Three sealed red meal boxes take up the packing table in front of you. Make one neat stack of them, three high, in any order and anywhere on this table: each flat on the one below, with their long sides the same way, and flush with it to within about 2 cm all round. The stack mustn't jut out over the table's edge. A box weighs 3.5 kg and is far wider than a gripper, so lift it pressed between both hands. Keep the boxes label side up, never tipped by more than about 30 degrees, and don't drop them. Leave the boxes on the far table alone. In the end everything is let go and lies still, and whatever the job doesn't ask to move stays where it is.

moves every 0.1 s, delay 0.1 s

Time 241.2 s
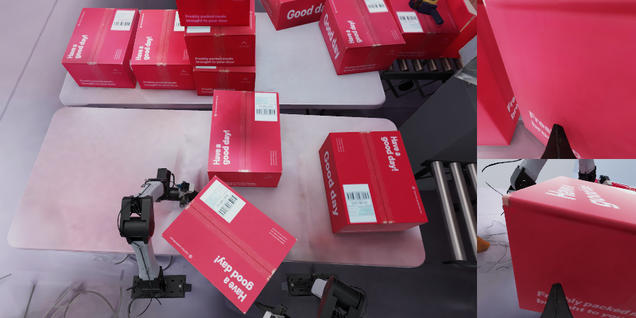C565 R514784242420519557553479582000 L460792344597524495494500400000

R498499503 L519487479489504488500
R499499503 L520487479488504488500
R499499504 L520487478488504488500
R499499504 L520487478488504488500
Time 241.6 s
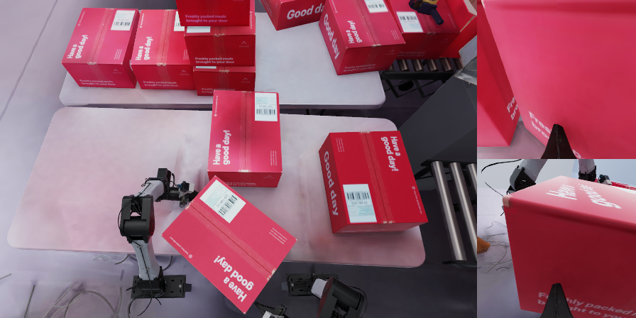C565 R514784241420519557554480582000 L460792344597523494494501400000

R499499504 L520487478488504488500
R499499504 L520487478488504488500
R499499504 L520487478488504489500
R499499504 L520487478488504489500
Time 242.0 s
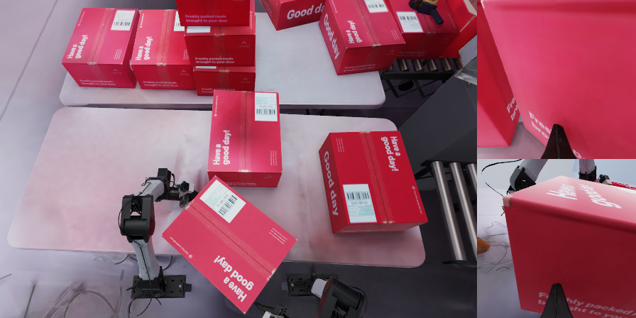C565 R514784241420519557554480582000 L460792344597523494493501400000

R499499504 L520487478487503489500
R499499504 L520487478487503489500
R500499504 L520487478487503489500
R500498503 L520487478488504489500
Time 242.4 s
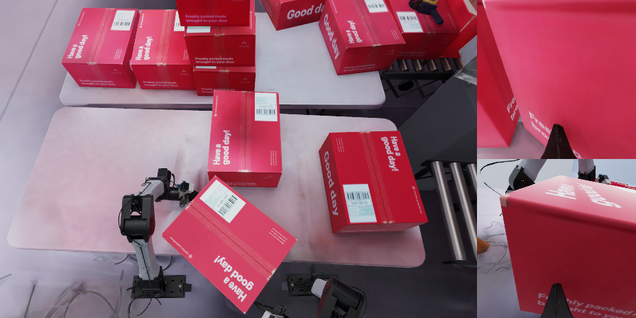C565 R514785242420519558554480582000 L460792344597522494494500400000

R500498501 L519487478489504490500
R500498501 L519487478489504490500
R500498501 L520487478488504490500
R500498501 L520487478488504490500
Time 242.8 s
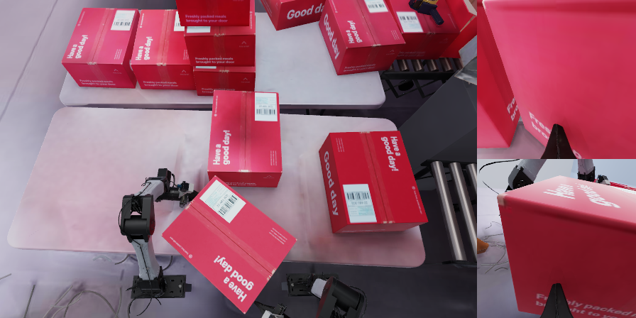C565 R514785242420518558554479581000 L460792344597522494493501400000

R500498501 L520487478487504490500
R500498501 L520487478487504490500
L520487478487504490500
L520487478487504490500
R500498501 L519487478487504490500
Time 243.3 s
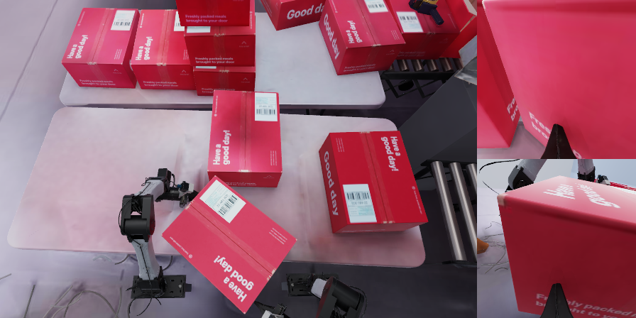C565 R514785242420518558554479581000 L460792344597522494493501400000

R500498501 L520487478487504490500
L520487478487504490500
L520487478487503490500
L519487478487503490500
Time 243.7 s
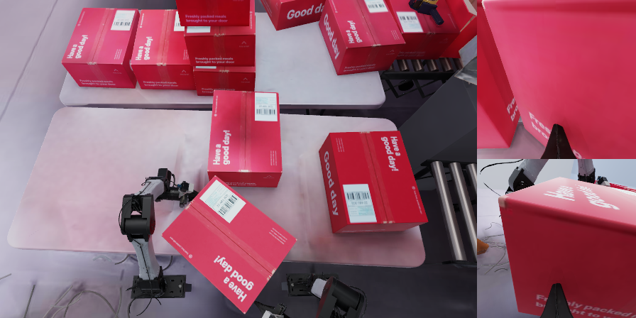C565 R514784242420518558554479581000 L460792344597522493493501400000

L519487478488503490500
R497498501500501501500 L518487479489503490500
R495496502500502502500 L517487480489503490500
R493495502499503503500 L516487481490503490500
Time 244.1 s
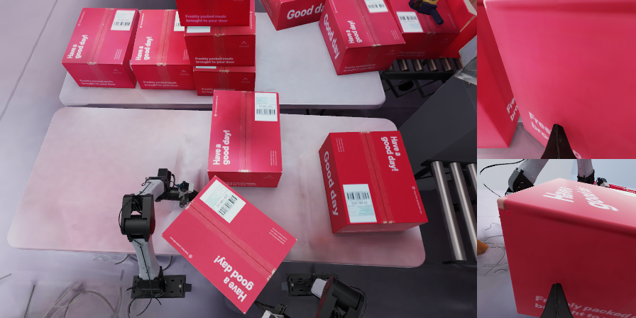C565 R513784243420517558555479581000 L460792344597522493493500400000

R492494500499503504500 L515487482490502490500
R491495497498502504500 L517487482489503490500
R490495496498503504500 L519487483488503490500
R488495495497504505500 L521487483488504490500
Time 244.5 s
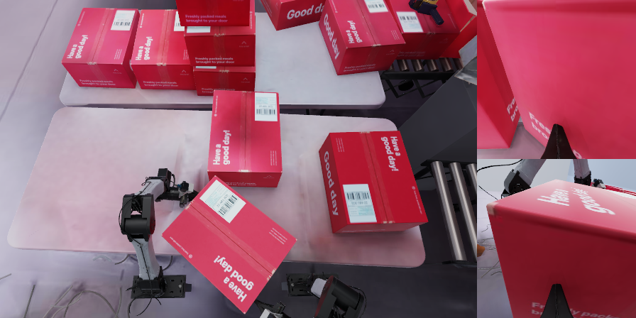C565 R513784244421516560556479580000 L460792344597522493493501400000

R486495494496504505500 L523487484488504490500
R485495495496505506500 L525487484488505490500
R485495495496505506500 L526488483488505491500
R483494495496505506500 L528488483489506491500
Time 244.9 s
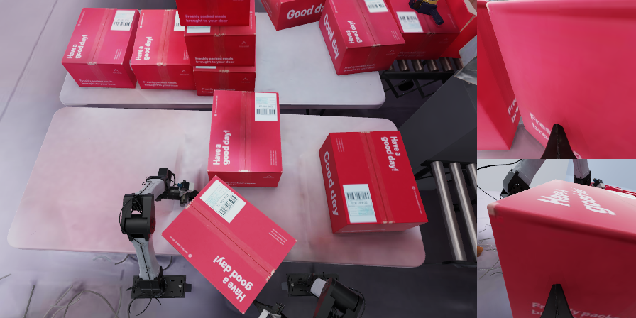C565 R511783243423516561558479579000 L461791345597521493493500400000

R484495495495505507500 L529489482489506491500
R484495496495505507500 L529489481489507491500
R483495496496505507500 L530489481489507491500
R483495496496505506500 L531490480489508492500
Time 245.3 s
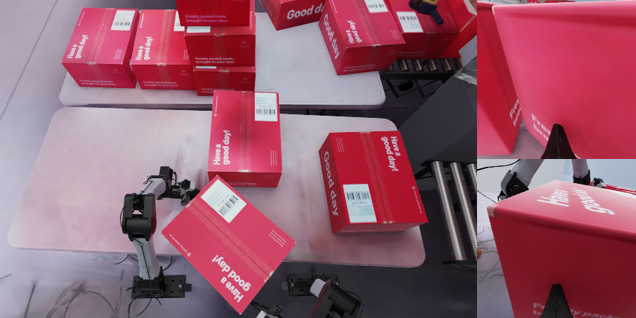C565 R509783243424516563561481577000 L462791346598521492492500400000

R484495497496505506500 L531490479488507492500
R483495497496505506500 L532491479488508492500
R483496497497505506500 L532491478488508491500
R483496497497505506500 L532491477488508491500
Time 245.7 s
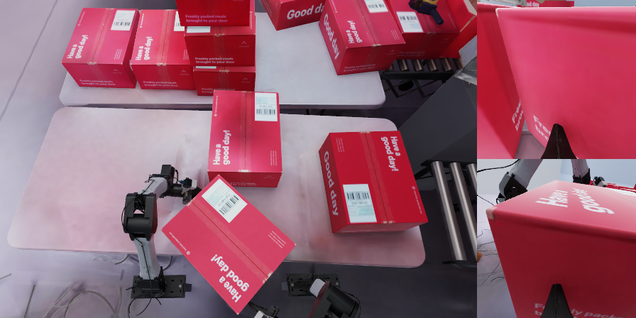C565 R507783242426516565563483576000 L463791347597521491491500400000

R482496498497506505500 L533492476487508491500
R483496499497506505500 L532492476487508492500
R483496500497506505500 L533492476487509492500
R484497501498506505500 L533492476488509492500
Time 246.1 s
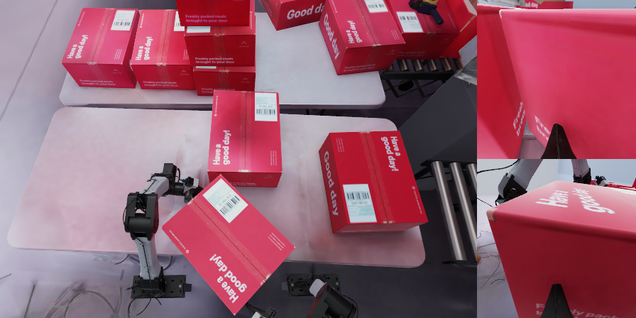C565 R505783242427516567565485575000 L465791348597520490490500401000

R484497501498506505500 L533493475487509492500
R484497501498506505500 L532493474487509492500
R484497502498506504500 L532493474487508492500
R485497503498506504500 L531493474486508492500
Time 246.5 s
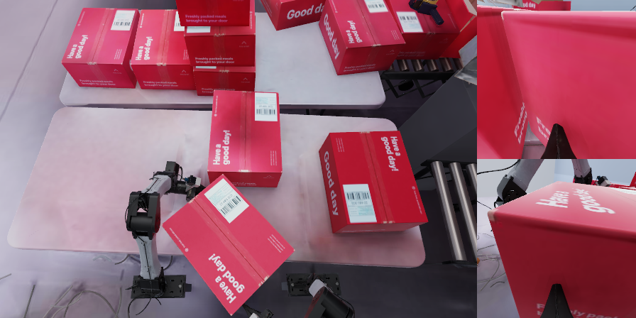C565 R503783241429516568567486573000 L467790349597520488488501401000

R484497503498506504500 L532493474487508492500
R484498503498506504500 L532493473488509492500
R484498504498506504500 L533493473488509492500
R483498504498506504500 L533493473488509492500
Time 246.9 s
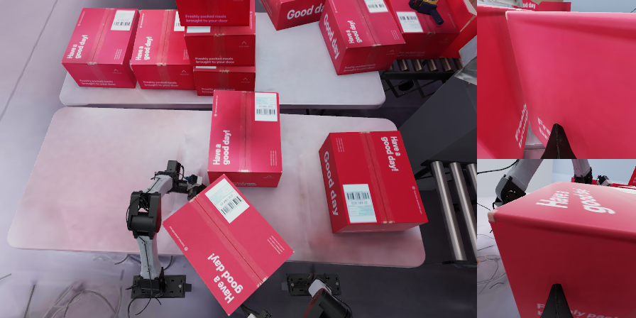C565 R501783241430516570568487572000 L469790350597520488488500401000

R483498504498506504500 L533493473488509492500
R483498504499506504500 L533493473488510492500
R483499504499506503500 L533493472488510492500
R483498505499506503500 L534493472487510492500
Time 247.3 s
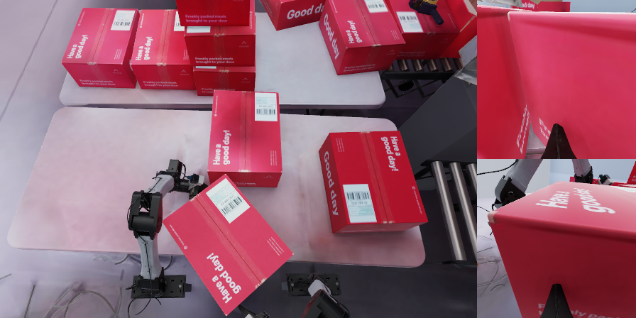C565 R499783240431516571570488570000 L470790351597520487487500401000

R483499505499506503500 L533493471487509492500
R484499507500507502500 L532494471487509493500
R483499507500507502500 L532494472487509492500
R483499507500507502500 L532494471488510493500
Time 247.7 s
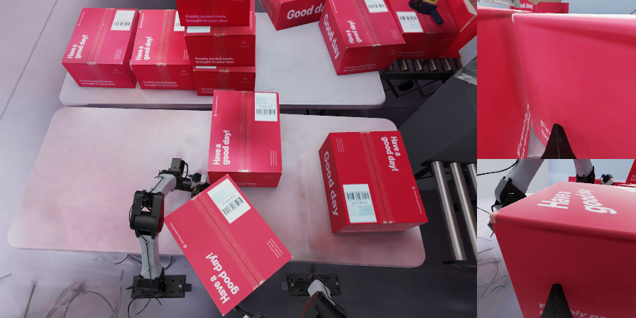C565 R496783239433516572571489569000 L473790352597520485485500401000

R486500509500506502500 L529494471487509493500
R489500510501506502500 L527495471487509493500
R489500510501506502500 L526495471487509493500
R490500510501505502500 L526495471488509493500
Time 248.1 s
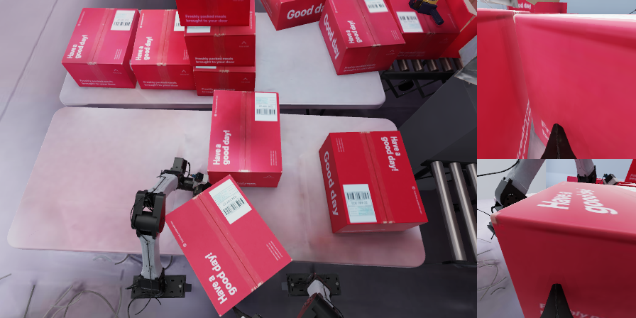C565 R494783239434516573573489568000 L475790352597520484484500401000

R492500511500505502500 L524495470487508493500
R492500511500505502500 L524495470488508493500
R492500511500505502500 L524495470488508493500
R492500511500505502500 L524495470488508493500
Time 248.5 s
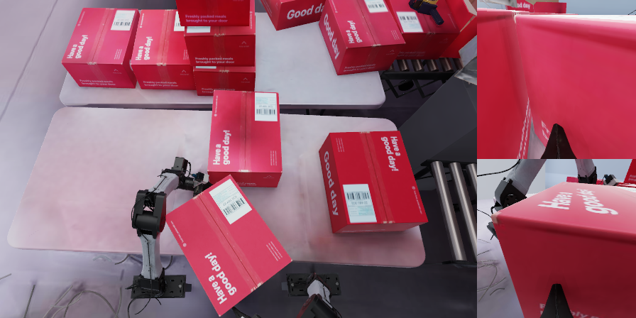C565 R494783239434516573573489568000 L475790352597520483483499401000

R492500511500505502500 L524495470488508493500
R494499507499503502500 L520495475489506493500
R497498503498501503500 L517494480491505494500
R500498498498499503500 L514494485492504494500
R503497494497497503500 L510493489494502495500
R507497488497494502500 L505492493496501495500
R510497483497492502500 L499491497497499496500
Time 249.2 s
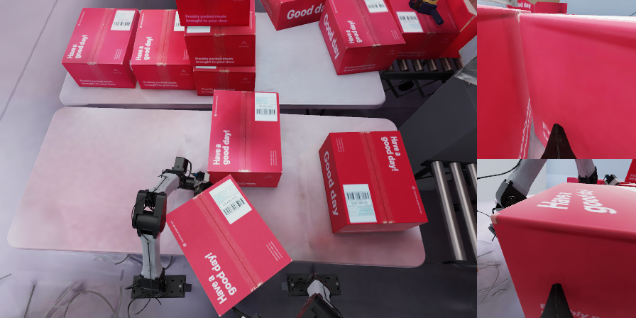C565 R494783239433515573572491568000 L476790352597519483484497401000

R509497478495491503500 L490486501499497497500
R507499476493491503500 L481483503499495497500
R502499478490494504500 L470478502500493498500
R498499478487496505500 L462473500501491499500
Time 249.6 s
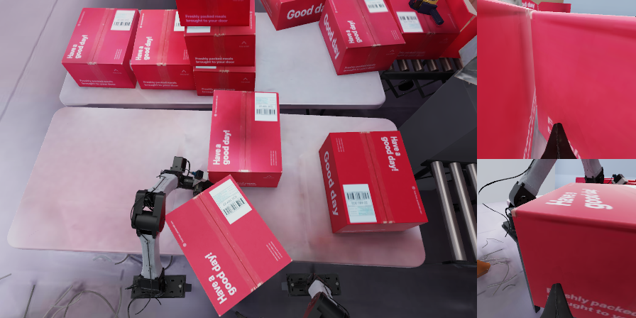C565 R497782234427516567567495574000 L473790355597519487487496401000

R496500482488498503500 L472474495501493499500
R492500482485499504500 L473472490502494499500
R489500480482499505500 L472474484501493499500
R489499480481499505500 L472478483500494500500
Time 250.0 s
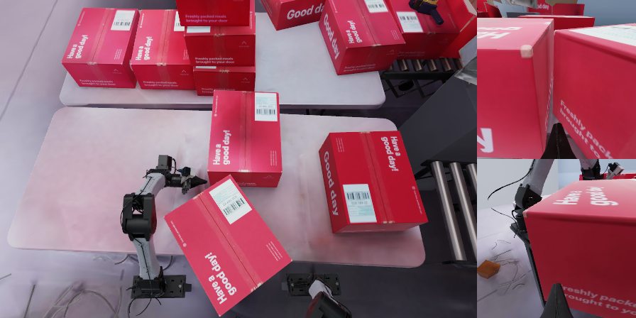C565 R497782231425517564565502576000 L461784357598521498498499400000

R486497479480500505500 L467478480499492500500
R484495478478500506500 L466476479500491500500
R484496479480500505500 L472478477499492500500
R484495480479500506500 L472477474500492500500
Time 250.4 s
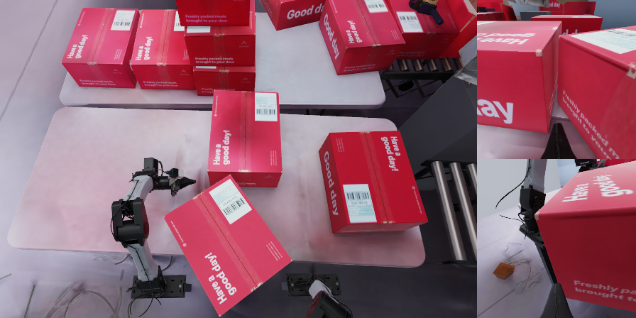C565 R494781227424521562565517574000 L449779355597523509509501400000

R482494479478500507500 L472478473500491501500
R483493480479500506500 L477482473499493500500
R481490478477499507500 L476482470499492500500
R479488477476499508500 L476482468499491500500
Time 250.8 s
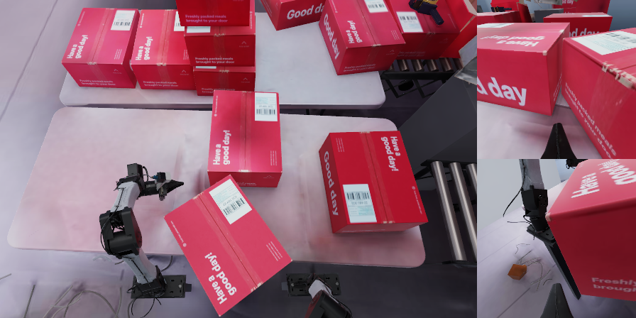C565 R490780224423525559564530570000 L438774351594526520520504402000

R482489479479498507500 L483485470498493499500
R480485476478498508500 L482483468498492500500
R478483475477497509500 L482483466499491500500
R481484477480497508500 L489488468498493499500
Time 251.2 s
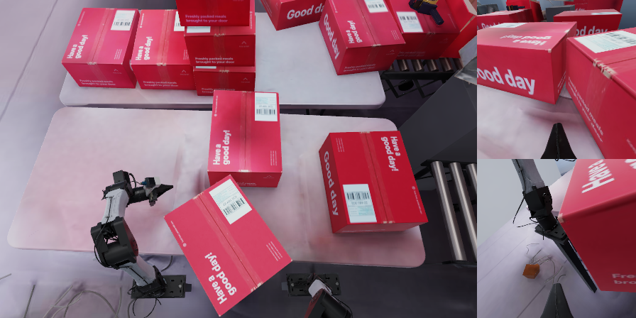C565 R486778222422528556562545564000 L429770345591529530530506405000

R479480478479497508500 L487487466498492499500
R477477477478496509500 L488488464498492500500
R473473479479496508500 L488489458498490500500
R471470483480496508500 L487488455498488500500
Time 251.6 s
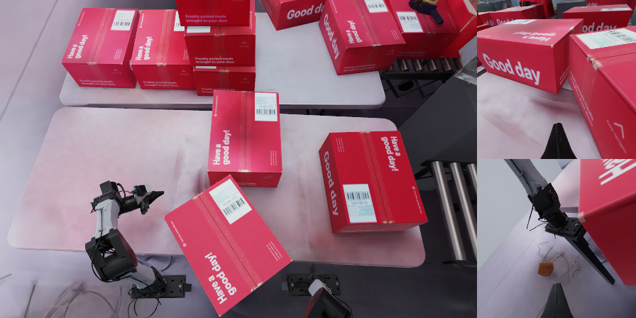C565 R481775219420530552558558557000 L421767337586532541540508409000

R469471492486496504500 L493490455498488500500
R468472499491495502500 L497494456497489499500
R468474509497495498500 L503500457496490497500
R469474514501494495500 L507504459495490496500
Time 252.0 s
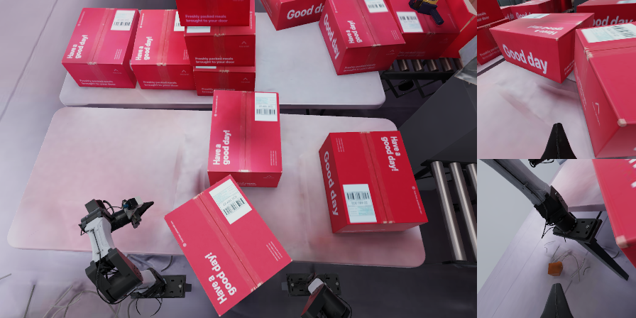C565 R473769222420532551557564551000 L414764325576536554553511416000

R470474518504493493500 L514511460492492492500
R471474520506492493500 L519514462491492490500
R479479510504492495500 L518510472492495490500
R479479510505492495500 L523512473491496488500
